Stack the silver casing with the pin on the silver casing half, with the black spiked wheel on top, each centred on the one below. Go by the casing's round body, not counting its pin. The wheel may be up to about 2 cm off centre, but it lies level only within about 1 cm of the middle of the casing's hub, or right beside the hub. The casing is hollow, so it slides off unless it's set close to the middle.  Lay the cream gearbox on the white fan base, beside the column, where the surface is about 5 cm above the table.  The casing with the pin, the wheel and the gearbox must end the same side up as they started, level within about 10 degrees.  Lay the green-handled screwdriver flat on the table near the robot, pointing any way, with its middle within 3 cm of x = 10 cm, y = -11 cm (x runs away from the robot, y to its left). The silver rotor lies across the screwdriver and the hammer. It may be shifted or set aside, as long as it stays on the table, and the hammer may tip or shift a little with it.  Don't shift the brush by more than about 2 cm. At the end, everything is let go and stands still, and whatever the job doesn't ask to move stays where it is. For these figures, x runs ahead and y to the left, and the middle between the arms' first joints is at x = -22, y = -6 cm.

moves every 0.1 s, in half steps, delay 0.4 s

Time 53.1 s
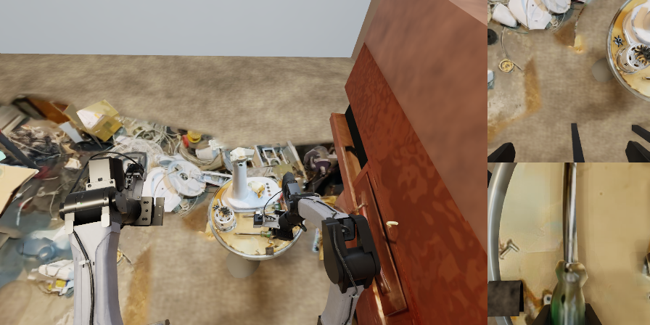C549 R530718349459591499500501600025 L437647333501589546600498502092

R492508491
R492504491
R492502491
R491502489
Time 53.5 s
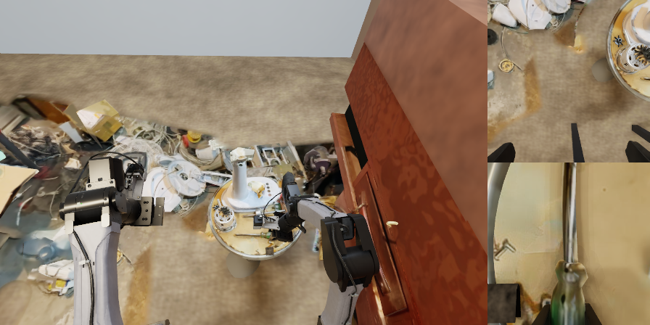C549 R530720349459591499500501600025 L437647333501589546600498502092

R492502488
R492502488
R492502488
R492502488
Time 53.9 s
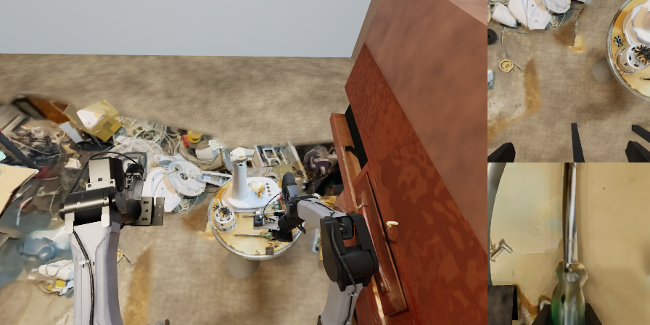C549 R530721349459591499500500600025 L437647333501589546600498502092

R492502488
R492502488
R493502490
R496500493
R497500495
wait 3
R499500498500500500514
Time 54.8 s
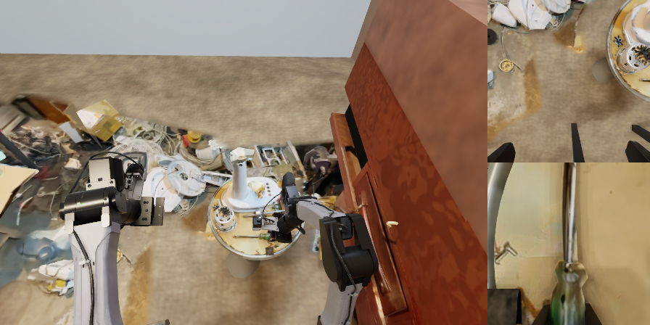C549 R529721348459591498498501600025 L437647333501589546600498502092

R499500498500500500514
R499500498500500500511
hold
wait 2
R507484503
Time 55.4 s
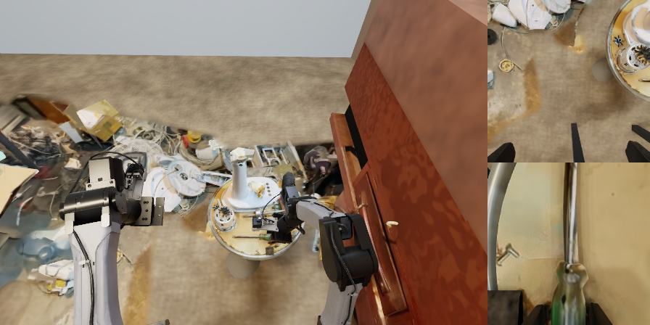C549 R528721348458591498498501600038 L437647333501589546600498502092

R511470502
R524434501
R536400500
R548362497
R559344488
R560352468
R559370452
R548402452492498498500
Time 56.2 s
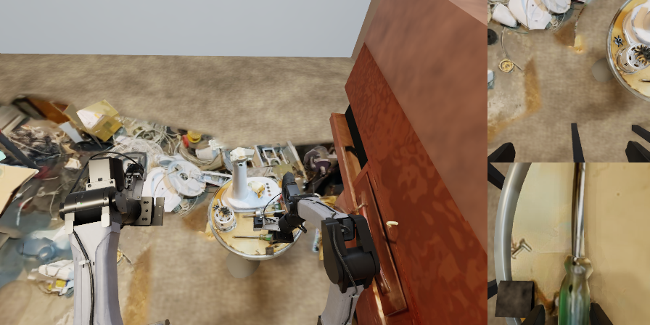C549 R530716347458591496497503600038 L437647333501589546600498502092

R537424457493498500500
R523446469
R516460477
R511462488
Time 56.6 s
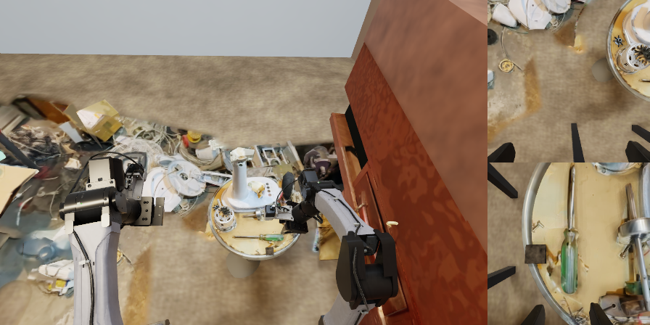C549 R539695346458591500498499600038 L437647333501589546600498502092

R510464493
R511464495
R511464498
R511464498
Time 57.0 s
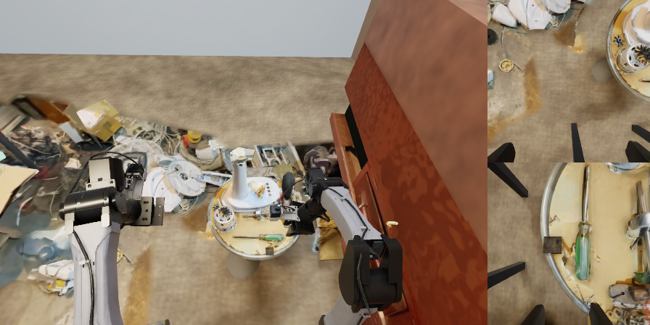C549 R541693343458591496496503600038 L437647333501589546600498502092

R511464498
R511464498
R511464498
R508470497
R505482497
R502494496
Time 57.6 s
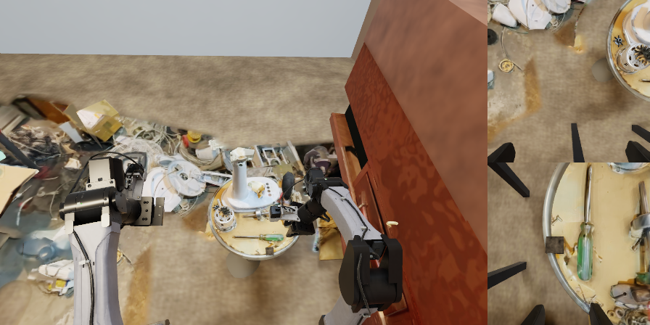C549 R541693343458591496496503600038 L437647333501589546600498502092

hold
hold
hold
hold
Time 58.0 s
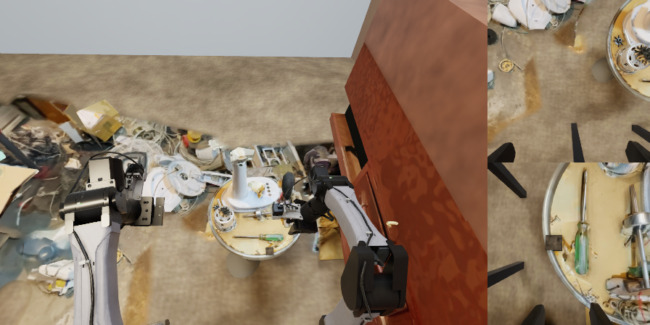C549 R542689342458591498497500600038 L437647333501589546600498502092

hold
hold
hold
hold
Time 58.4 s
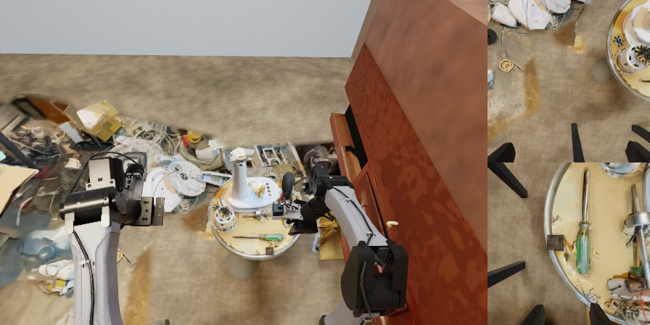C549 R542689342458591498497501600038 L437647333501589546600498502092

hold
hold
hold
hold
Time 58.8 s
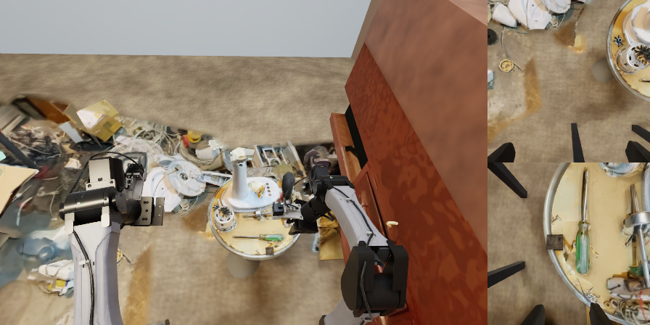C549 R542688342458591498497501600038 L437647333501589546600498502092

hold
hold
